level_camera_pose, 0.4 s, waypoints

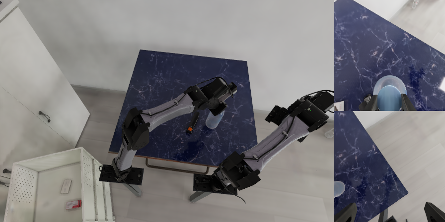R 475 636 325, 32 88 35, 74 -1 -67, 92. L 266 710 463, 60 72 35, 50 0 -87, 31. Camera 947, 2 86 51, 100 -2 0
R619659331532588535574499433092 L567678366560572535550500413031

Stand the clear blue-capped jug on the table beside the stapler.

R619659331532588535574500433092 L566682365560572535550501413020
